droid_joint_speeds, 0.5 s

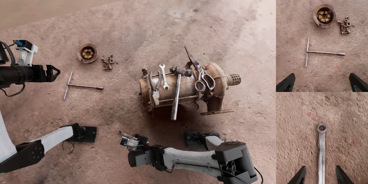R joints 100 104 60 -15 18 23, -25 46 50, 21 53 -82, 95 -31 4, 54. L joints 13 76 98 -83 6 11, 277 427 313, 48 0 -88, 0 -100 0, 95. Camera 82 3 774, 25 3 -97, 5 -100 -2

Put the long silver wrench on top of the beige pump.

[0.00, 0.07, -0.04, 0.10, 0.00, 0.00, 0.43, 0.00, 0.00, 0.00, 0.00, 0.00, 0.00, 0.00]
